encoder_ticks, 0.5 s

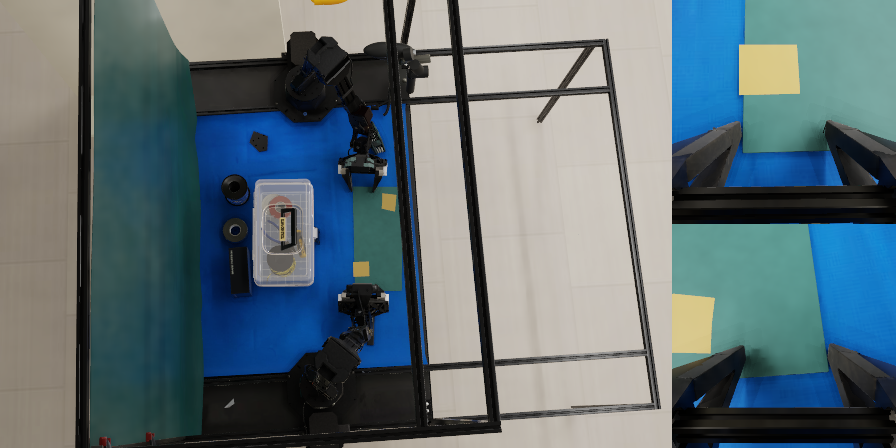R joints 44 11 53 71 -35 -27, -161 -134 16, 4 75 -66, 99 -12 -8, 61. L joints -42 5 65 -50 -33 15, -148 175 16, -10 -74 -66, -99 7 8, 61. Camera -38 548 2556, -1 -22 -98, -100 6 0
2547,2176,2652,2861,1654,1743,61,1569,2101,2786,1476,1673,2216,61

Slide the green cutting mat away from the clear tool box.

2596,2191,2620,2915,1654,1707,61,1514,2118,2753,1399,1673,2252,61
